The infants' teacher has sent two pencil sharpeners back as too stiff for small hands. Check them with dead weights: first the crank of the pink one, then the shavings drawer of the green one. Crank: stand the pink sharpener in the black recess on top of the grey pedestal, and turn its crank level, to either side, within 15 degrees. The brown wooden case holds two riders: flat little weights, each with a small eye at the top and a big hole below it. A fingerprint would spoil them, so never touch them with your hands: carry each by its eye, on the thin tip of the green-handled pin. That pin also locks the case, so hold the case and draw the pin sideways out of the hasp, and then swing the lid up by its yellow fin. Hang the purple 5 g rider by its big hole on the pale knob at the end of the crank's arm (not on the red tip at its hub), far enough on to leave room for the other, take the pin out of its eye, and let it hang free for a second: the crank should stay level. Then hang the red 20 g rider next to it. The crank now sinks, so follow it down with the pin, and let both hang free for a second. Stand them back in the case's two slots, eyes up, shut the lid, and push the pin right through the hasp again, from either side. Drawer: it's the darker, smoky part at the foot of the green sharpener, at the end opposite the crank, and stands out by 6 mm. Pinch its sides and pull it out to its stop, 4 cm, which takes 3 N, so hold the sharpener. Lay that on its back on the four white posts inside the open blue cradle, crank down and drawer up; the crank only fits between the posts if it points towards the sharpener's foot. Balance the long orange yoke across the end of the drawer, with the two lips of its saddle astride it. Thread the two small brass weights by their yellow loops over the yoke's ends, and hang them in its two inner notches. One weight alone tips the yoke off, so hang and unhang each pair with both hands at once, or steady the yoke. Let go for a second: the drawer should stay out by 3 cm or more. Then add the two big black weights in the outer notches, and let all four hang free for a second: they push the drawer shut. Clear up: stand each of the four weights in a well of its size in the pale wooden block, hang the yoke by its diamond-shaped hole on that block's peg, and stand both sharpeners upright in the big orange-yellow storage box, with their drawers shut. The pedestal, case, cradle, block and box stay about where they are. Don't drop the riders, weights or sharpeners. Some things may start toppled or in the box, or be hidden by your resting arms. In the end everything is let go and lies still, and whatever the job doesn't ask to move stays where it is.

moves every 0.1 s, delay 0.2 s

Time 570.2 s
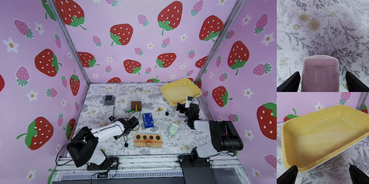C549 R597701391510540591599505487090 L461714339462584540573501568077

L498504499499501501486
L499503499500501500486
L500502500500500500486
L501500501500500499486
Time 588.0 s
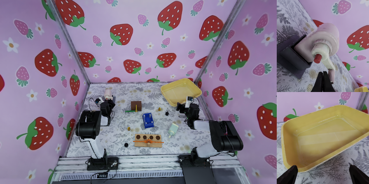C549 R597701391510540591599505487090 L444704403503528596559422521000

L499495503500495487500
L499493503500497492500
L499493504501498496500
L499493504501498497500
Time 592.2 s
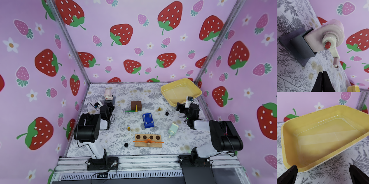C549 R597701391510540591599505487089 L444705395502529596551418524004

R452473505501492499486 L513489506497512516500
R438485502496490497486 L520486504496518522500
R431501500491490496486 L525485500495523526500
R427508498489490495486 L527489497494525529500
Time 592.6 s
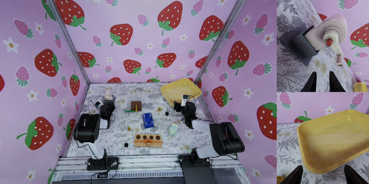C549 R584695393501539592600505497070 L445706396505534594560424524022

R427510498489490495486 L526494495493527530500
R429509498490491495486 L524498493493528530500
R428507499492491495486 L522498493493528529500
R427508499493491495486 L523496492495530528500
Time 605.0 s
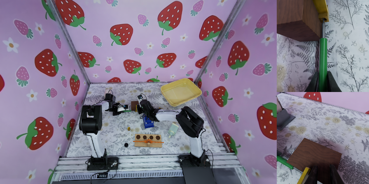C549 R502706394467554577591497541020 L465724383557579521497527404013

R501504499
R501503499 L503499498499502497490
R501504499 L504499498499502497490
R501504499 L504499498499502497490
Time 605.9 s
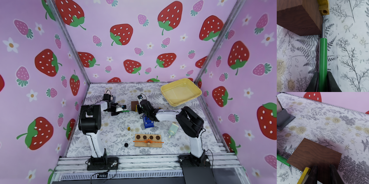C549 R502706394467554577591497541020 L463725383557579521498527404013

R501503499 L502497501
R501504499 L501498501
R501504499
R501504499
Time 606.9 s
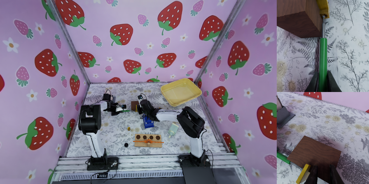C549 R503706392468557576591496542020 L463724383559578521498527404013

R494466484509504507506 L481490475502491500490
R481464488516510511500 L481485475504488501490
R472457496523516516500 L481485473504484501490
R465449506530523521500 L480486471504481501490
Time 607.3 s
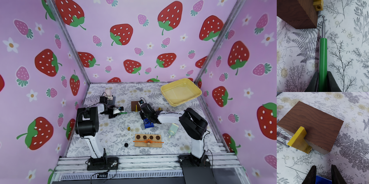C549 R509715381476569568589488544025 L458723376558578523505525403013

R461444512534528525500 L479488471503479502490
R463448516535530526500 L477489472503478502490
R466451514533529527500 L476489472502477503490
R475457511528524526500 L476490475502478503490
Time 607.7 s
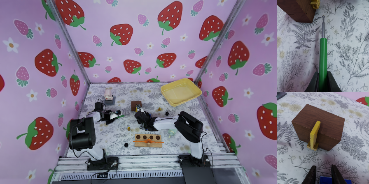C549 R505713377489556582594478527026 L453719365555577534521526406013

R485462509523520523500 L478490478501479503490
R489458513519515523500 L482496486499484502490
R488457514517511523500 L486502491497488501490
R485454515516509524500 L490506494496492502490
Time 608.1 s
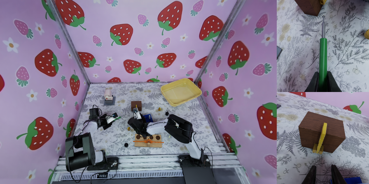C549 R502715375501542591597476510026 L448714357547575546539529413013

R483453515515508524500 L493507494497494502490
R483454514515507523500 L495506495498495503490
R482454514515506523500 L495505496498496503490
R481457513513505522500 L495505497499496503490
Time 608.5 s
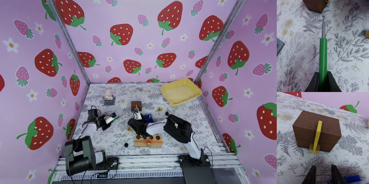C549 R503715375505540592597476505026 L446714356545576547544527414013

R482463511511503520500 L495504497499497503490
R485471508509502517500 L496503497500498503490
R489479504507500513500 L497500500
R491484503505499510500 L498500501
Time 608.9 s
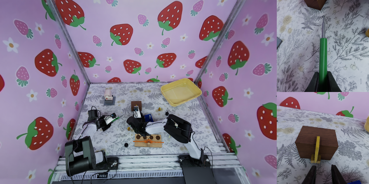C549 R501708378506534594599485499026 L445715354543577546546526415013

R492487502504499508500
R494490501503499506500
R496493500501499504500
R498496500
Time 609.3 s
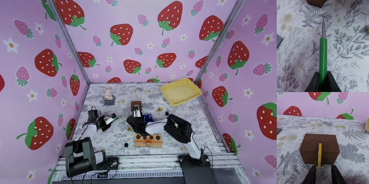C549 R499705379504530595600493498026 L445715354541578547546527415013

R499498500
R500498500
R499498500
hold
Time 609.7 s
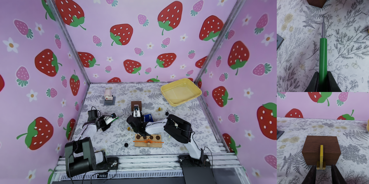C549 R498704379503529596600495498026 L444715355541578548546527416013

hold
hold
hold
hold
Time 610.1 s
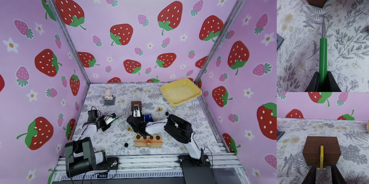C549 R498704379503529596600496498026 L444715355541578548546527416013

hold
hold
hold
hold
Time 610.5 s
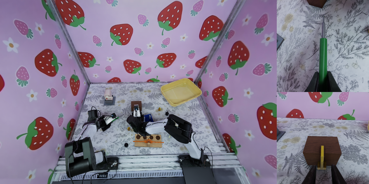C549 R498704379502529596600496499026 L444715355541578548546527416013

hold
R505500507500501500500
R508501514500502500500
R507502518501502501500
R505503521
R498503519
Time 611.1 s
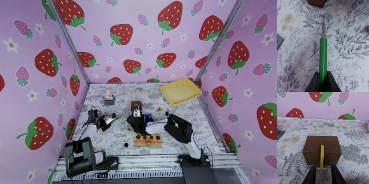C549 R499704380503530595600496499026 L444715355541578548546527416013

R491506515
R491511510501499499500
R495517507500499497500
R499519505499499496500
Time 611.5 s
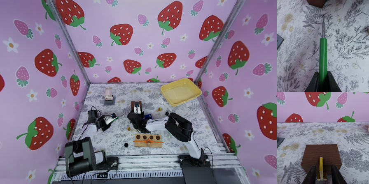C549 R498701384503528596600500497026 L444715355541578548546527416013

R500517504499500496500
R501516505499500497495
R501515504499500496495
R501516504499500496495
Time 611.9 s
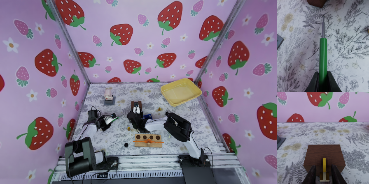C549 R497701385502528596600500498025 L444715355541578548546527416013

R501514504499500497495
R501508503500500498495
R500501502501500500495
R499497501501500501495
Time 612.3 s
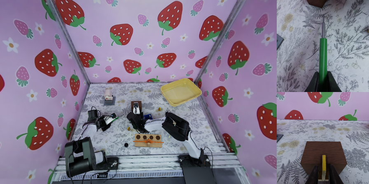C549 R497706385503529596600497498017 L444715355541578548546527416013

R499498500500500501495
R500499500500500500495
R500500499500500500495
R501501499500500500495
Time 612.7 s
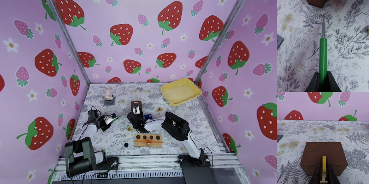C549 R497705386502528596600497498010 L445715355541578548546527416013

R500500499500500500495
R500500499500500500495
R500501499500500500495
R500501499500500500509
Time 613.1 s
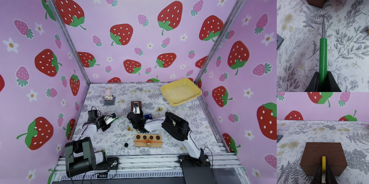C549 R497705386503528596600497498006 L445715355541578548546527416013

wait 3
R501490501499500501500
R501479502499500503500
R500478503495500503500
R500476504491500502500
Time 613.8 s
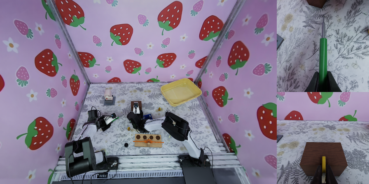C549 R497705386503528596600498498006 L445715355541578548546527416013

R500475506487500502500
R501474508485499502500
R502482508482499501500
R503490508481500500500
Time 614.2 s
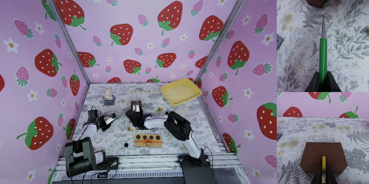C549 R497704387503537593600497498006 L445715355541578548546527416013

R504493507480500499500
R504496506480500498500
R504496506480501498500
R504497505480501498500
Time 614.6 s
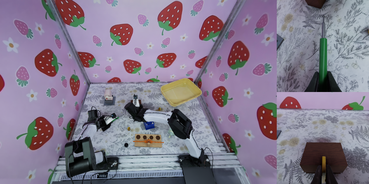C549 R496701391502554584600497500006 L445715355541578548546527416013

R505498505480501498500
R506498505480500498500
R505499504481500498500
R506499503483500498500
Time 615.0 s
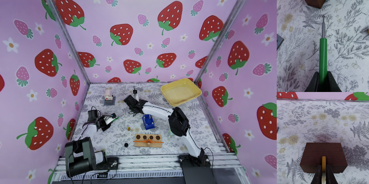C549 R496699395503569573600496500006 L445715355541578548546527416013

R505500500487501499500
R504500499490501499500
R504501497493501499500
R504501495495501499500
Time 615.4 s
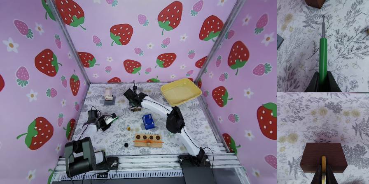C549 R496699397503578562600496501006 L445715355541578548546527416013

R504502494497501499500
R504502494497501499500
R505502495497501499500
R505502495497501499500
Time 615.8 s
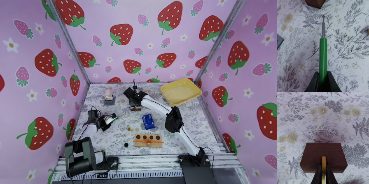C549 R496698398503580560600496501006 L445715355541578548546527416013

R504502495497501499500
R504502495497501499500
R503501495
R502501497
R502500498
R502500499
hold
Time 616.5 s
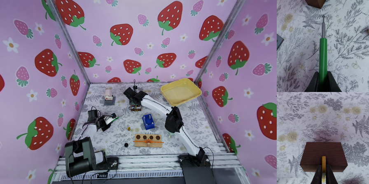C549 R496699397503581559600496500006 L445715355541578548546527416013

hold
hold
R501500500500500499522
R501500500500500499522
R499499502502499500512
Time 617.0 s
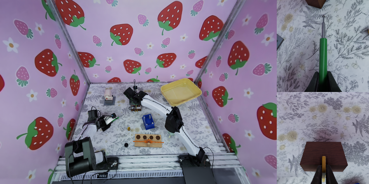C549 R497699396504582558600495500011 L445715355541578548546527416013

R496496505503499502500
R495497506503499502500
R496496505503500502500
R497497504
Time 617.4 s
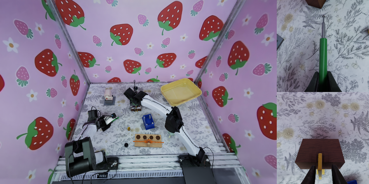C549 R498700395505582556600494500027 L445715355541578548546527416013

R498497502
R500498501
hold
hold
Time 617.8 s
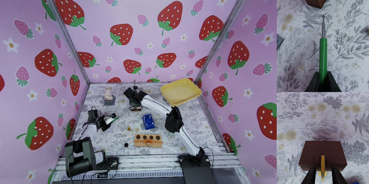C549 R497699396503582558600496500027 L445715355541578548546527416013

R502499500
hold
hold
hold
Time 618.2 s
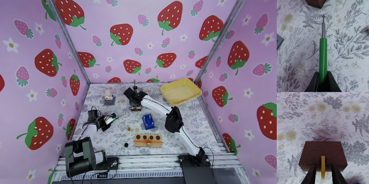C549 R497699396504581558600496500027 L445715355541578548546527416013

hold
R497493494503498500500
R493487488506497501500
R494486489512498502500
R490482493519498505500
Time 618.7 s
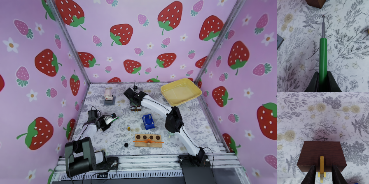C549 R498700396505581558600494500027 L445715355541578548546527416013

R488483498526499506500
R488484504530500507500
R488484507533500508500
R487482508535500509500
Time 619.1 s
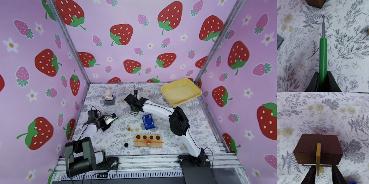C549 R499701391505573568600491502027 L445715355541578548546527416013

R487489508535500507500
R488498509534501506500
R491495509534501506500
R494493510534502506500
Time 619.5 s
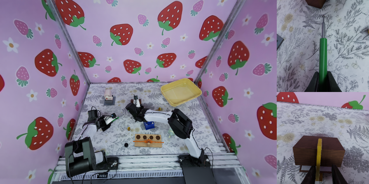C549 R499704391504551586600490502027 L445715355541578548546527416013

R493488510532502507500
R491481510531501509500
R490480507524500509500
R492485504518499507500
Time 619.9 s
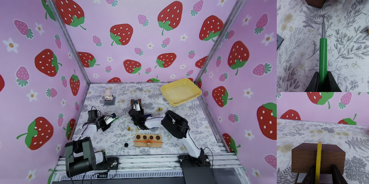C549 R499705393504524597600492498027 L445715355541578548546527416013

R494490501511499504500
R495496499507499503500
R495502498504498502495
R495506498502498501495
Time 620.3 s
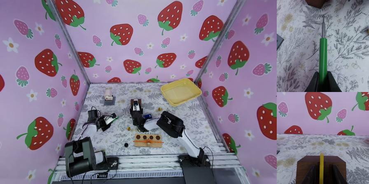C549 R497699395504507600600497496027 L445715355541578548546527416013

R495509498501498500495
R495510498500498500495
R495505498500498500495
R495500498500498501495
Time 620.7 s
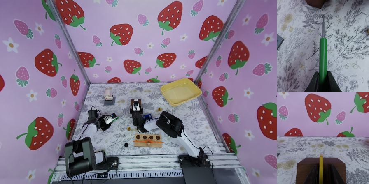C549 R497699395504504600600498496021 L445715355541578548546527416013

R496498499500498501495
R498499500500499501495
R499499501500499501495
R499499501500499500495
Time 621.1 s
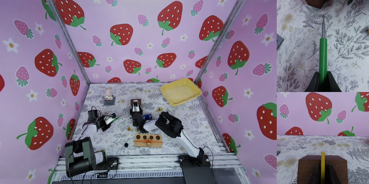C549 R497700395503504600600498497014 L445715355541578548546527416013

R499499501500500500495
R500499501500500500495
R501499501500500500495
R501499501500500500495
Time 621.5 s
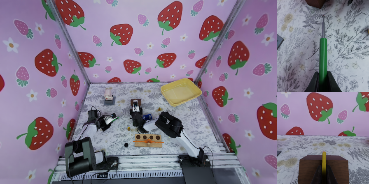C549 R496700395502504600600498498006 L445715355541578548546527416013

R501499501500500500495
R500499501500500500509
hold
hold
hold
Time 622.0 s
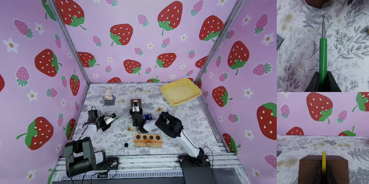C549 R496700395502504600600499498006 L445715355541578548546527416013

R502483507500501503500
R503467514501502506500
R503465517497502506500
R504465519494502506500
R505465519490501506500
R505465518488501506500
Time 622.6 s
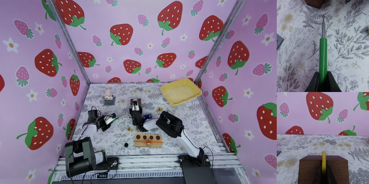C549 R496700396502509600600498498006 L445715355541578548546527416013

R505465517486502507500
R505465516486502507500
R506474516485503505500
R506482515484503504500
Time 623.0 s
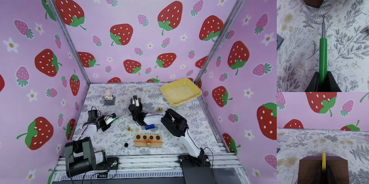C549 R496699401501525597600496500006 L445715355541578548546527416013

R506487515483503503500
R507491514483503503500
R507493514483504502500
R508495515484504502500
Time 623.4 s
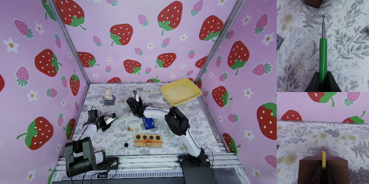C549 R495698405500544590600496501006 L445715355541578548546527416013

R508495515483504501500
R509494513483504501500
R506494509485503501500
R503495504486502501500
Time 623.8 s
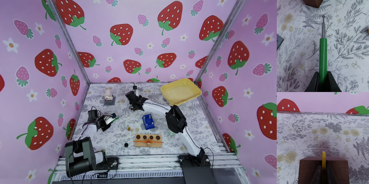C549 R495699409501561580600497502006 L445715355541578548546527416013

R503500500489502500500
R503505496491502498500
R504504495495503499500
R505503496497503499500
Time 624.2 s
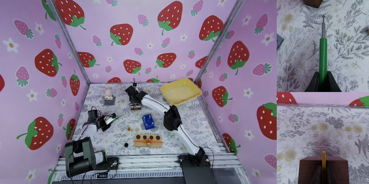C549 R495700412501571570600496502006 L445715355541578548546527416013

R505503496498503499500
R505503496498503499500
R505503496498503499500
R505503496498502499500
R504503497498502499500
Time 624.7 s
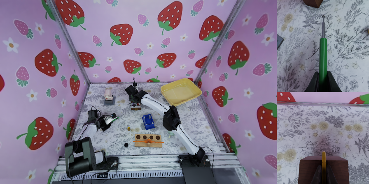C549 R495700412502572569600497501006 L445715355541578548546527416013

R504503497
R504503497
R502502499
R502502499
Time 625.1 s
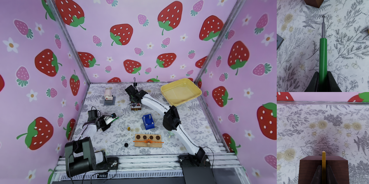C549 R496700411502573568600497500006 L445715355541578548546527416013

R502502499
R502502500
R501502499
R501502500
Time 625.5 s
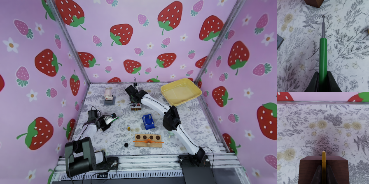C549 R496700411503573568600497499006 L445715355541578548546527416013

R501502500
R501502500
R500502501
R500502501
hold
